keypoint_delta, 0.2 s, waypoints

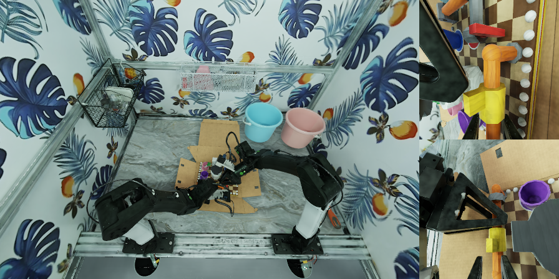R 82 766 384, -75 62 -23, 10 45 89, 21. L 22 796 379, 30 66 69, -8 74 -67, 24. Camera 854, 2 76 64, 100 -3 0

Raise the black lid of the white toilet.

R524487501502505505502501497 L492486485500497501499504495
